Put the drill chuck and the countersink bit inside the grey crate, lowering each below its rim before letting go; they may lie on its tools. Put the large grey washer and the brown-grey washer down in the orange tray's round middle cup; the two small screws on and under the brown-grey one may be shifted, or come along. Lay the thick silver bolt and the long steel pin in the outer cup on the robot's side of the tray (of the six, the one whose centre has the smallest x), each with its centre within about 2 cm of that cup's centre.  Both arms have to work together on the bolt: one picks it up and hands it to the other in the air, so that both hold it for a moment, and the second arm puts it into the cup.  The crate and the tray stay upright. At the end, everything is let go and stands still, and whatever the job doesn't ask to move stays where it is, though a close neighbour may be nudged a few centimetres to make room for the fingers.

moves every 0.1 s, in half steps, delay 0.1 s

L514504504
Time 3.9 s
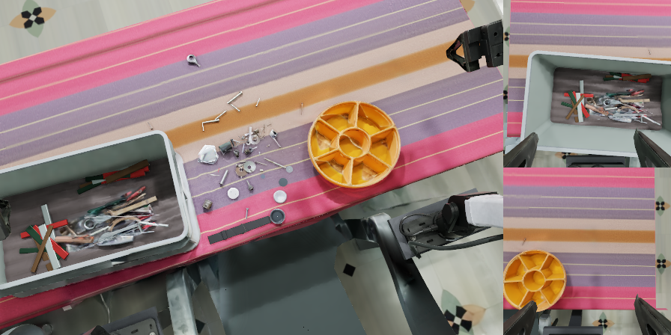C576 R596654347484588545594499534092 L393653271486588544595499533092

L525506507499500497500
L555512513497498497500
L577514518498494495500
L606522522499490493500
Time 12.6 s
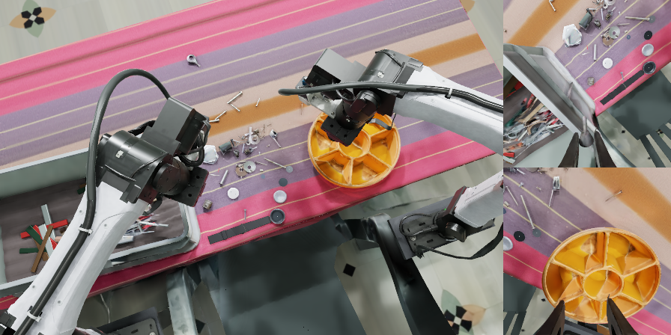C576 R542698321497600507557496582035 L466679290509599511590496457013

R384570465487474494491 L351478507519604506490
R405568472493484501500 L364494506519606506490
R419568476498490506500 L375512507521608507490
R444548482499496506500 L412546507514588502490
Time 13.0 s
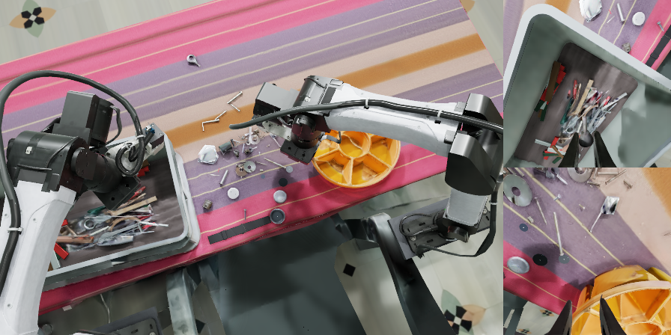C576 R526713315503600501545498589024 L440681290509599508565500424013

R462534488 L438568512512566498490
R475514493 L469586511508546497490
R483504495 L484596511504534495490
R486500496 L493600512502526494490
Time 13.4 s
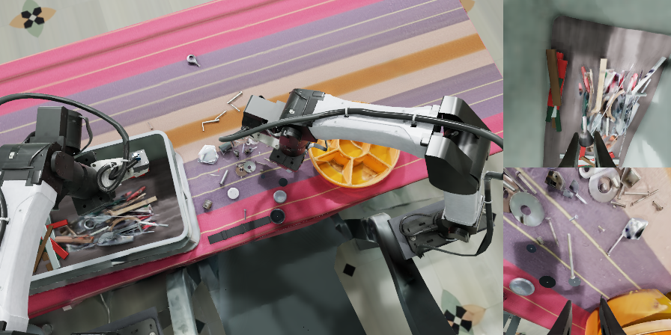C576 R522719314502600501544498590024 L429695290510599505540500408013

R486500496 L493606512500520496490
R486500496 L493590512498514495490
R488500497 L495570511500512496490
R490498498 L496538518504508495490
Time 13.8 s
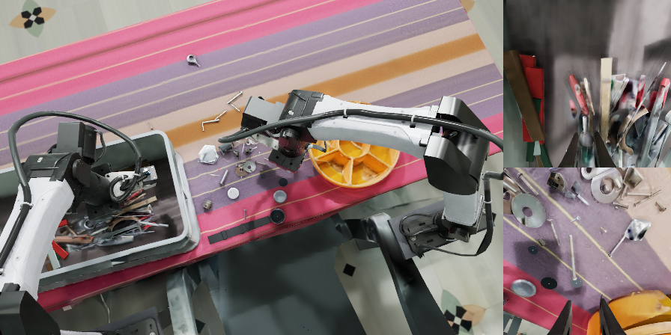C576 R521719313502600501544499590024 L428714289511599500532496405013

R491496500 L496518518507506494490
R493496501 L498502521509504495490
R495496502 L498498521509504495490
L500496520507504494514
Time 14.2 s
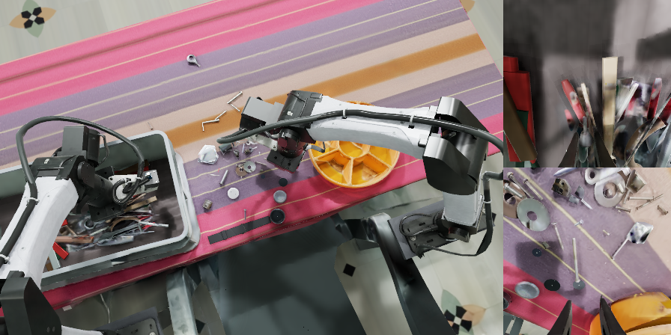C576 R520719313501600500545499589024 L428718288511599499531495405013

L500496520507504494511
L500496520507502494508
L503496514505502493500
L503496514504502495500
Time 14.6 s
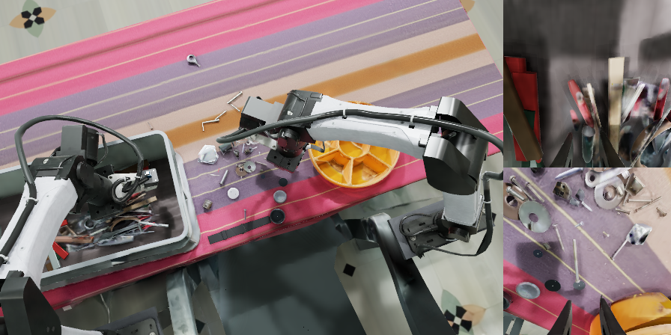C576 R520719313501600501545499589024 L427718290511599501530497405023

L501496513
L502496512
L502494512
L500492509
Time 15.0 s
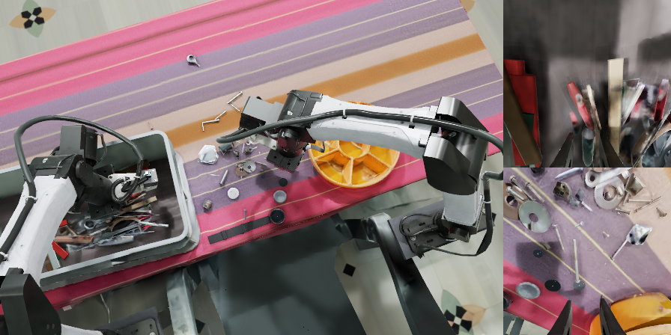C576 R520719313501600501545499589024 L428718290513599500529496404023

L499494508
L497494507
L498496506
L498496504
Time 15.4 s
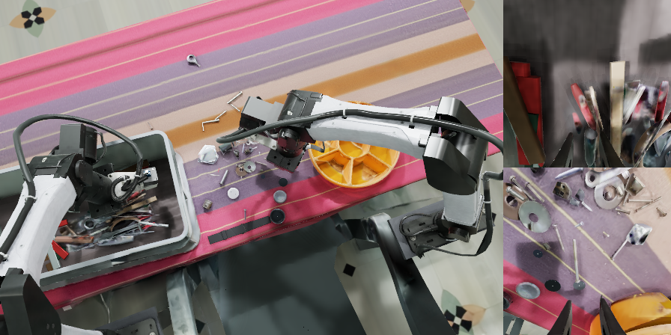C576 R520719313501600501545499589024 L428718291514599501529497404023

hold
hold
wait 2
R489510500
R479518498500498500500
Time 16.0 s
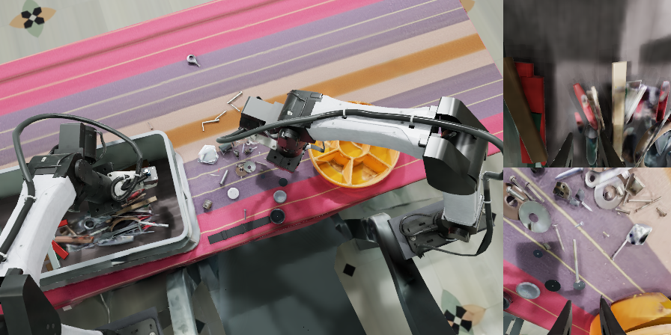C576 R520719313501600501545499589024 L428717291514599501529497404023

R473530497499496497500
R470534498
R476532500
R482528501
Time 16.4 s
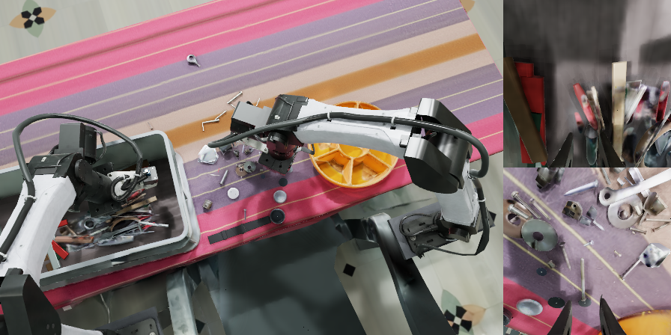C576 R516724313502600500543499590024 L428717291514599501529497404023

R488522502
R492518503
R496512500
R497506501
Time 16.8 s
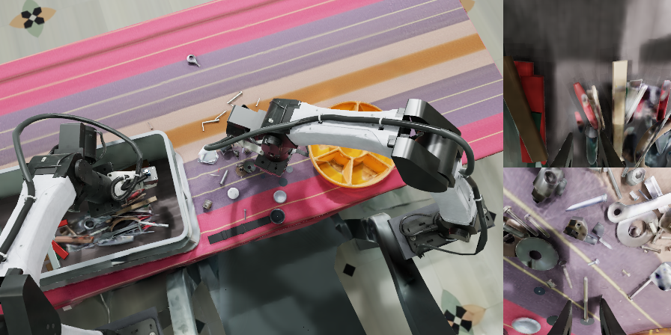C576 R514728313502600500543499590024 L428717291513599501529497404023

hold
hold
R500508500
R500514500
R503514499
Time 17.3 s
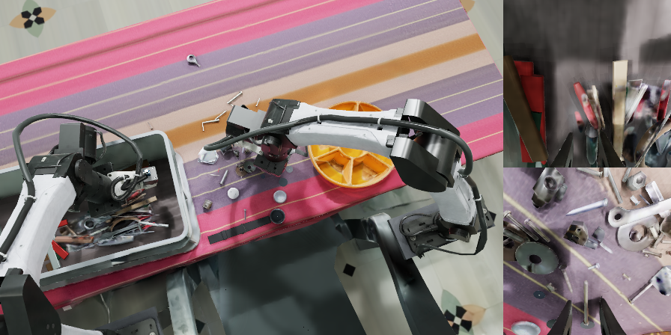C576 R513728313501600500543499590024 L428717291513599501529497404023

R508512497
R508512497499500497476
R508512497499500497476
R511512494499500497494
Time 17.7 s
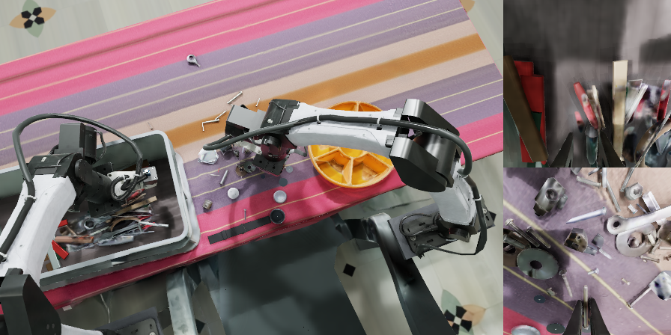C576 R513728314500600501543499590004 L428717291513599501529497404023

R511512494
R511512494
R511512494
R511512494
R511512494
R511512494
R511512494
R511512494
R511512494
R511512494
R511512494
R506490496499500502497 L500480500
R500468500501500507497 L502460501503500499500
R503426499502500510497 L505416504508502501500
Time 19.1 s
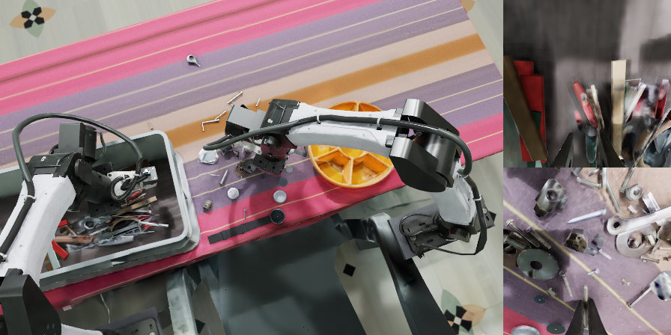C576 R512728314500600501543499590003 L428716291513599501529497404023

R505384498504500511497 L508382506513502501500
R537354494504488511497 L512350512518502504500
R557342499507474514497 L519340512518502504500
R599370497507458509497 L550354511517504505500
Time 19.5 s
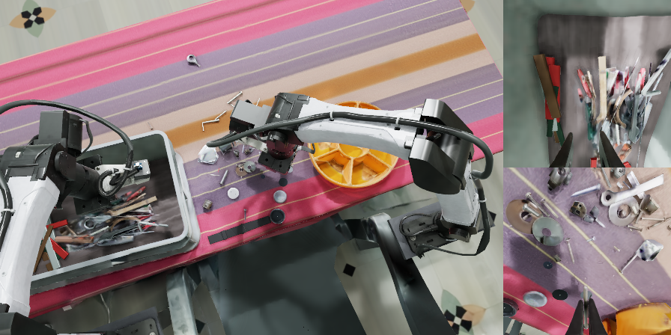C576 R517717312501600501541499591003 L429697290513599504528500404023

R636412494504448500497 L578370510519506506500
R656462498505436493497 L617416507515508506500
R654490497507426494497 L637452505512506507500
R648508495508416497497 L650486502509504508500
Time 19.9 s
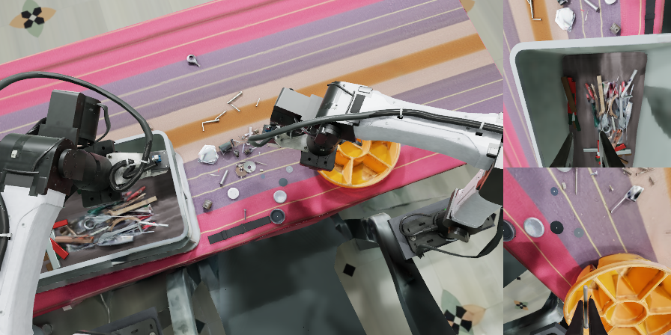C576 R537704310500600501517499598003 L444676292511598514519512402023

R638516499511410500497 L651504505505500509500
R619518502511420500497 L647524507502500510500
R600516502511430500497 L648532512506500511500
R566510503508448501497 L612576509494504528509
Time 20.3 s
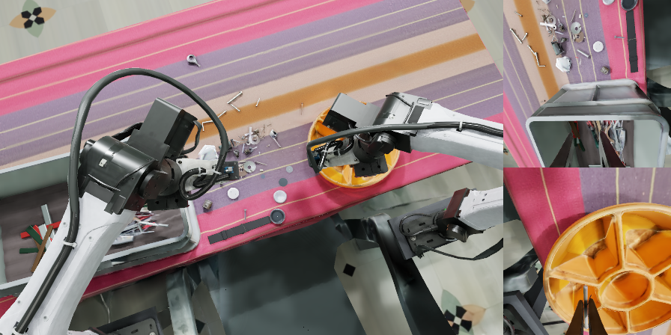C576 R557708308498600503479497598003 L472674291509598517509517402023

R544504504506464501497 L578616510485508546509
R524500504504478500497 L523650508477508558513
R518498504504488500497 L489658506476510559509
R515496505504494500497 L467632501477508549505
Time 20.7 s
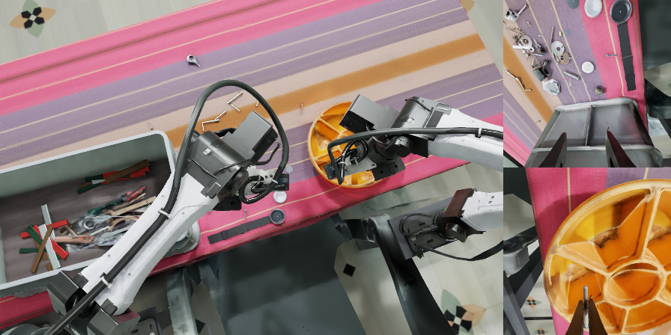C576 R563709308498600504462495592003 L486694292488599508498508400040

R515496505 L457616492474506539500
R514496504 L452610486470506533500
R514496504 L449608482468506529500
R511496505 L452590486472504525500
